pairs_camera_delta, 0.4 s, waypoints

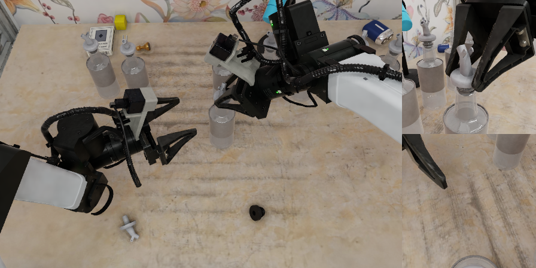R 42 -70 684, -71 15 68, 31 -81 50, 31. L -36 -30 676, 90 -38 19, 42 76 -49, 74. Camera 705, -4 -52 -85

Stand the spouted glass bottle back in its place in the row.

R: position x=+2 y=+1 z=-1 rotation rx=+0.1 ry=+0.1 rz=-0.3 grip=+24 | L: position x=+23 y=+17 z=+60 rotation rx=-4.8 ry=-8.7 rz=+4.3 grip=-5
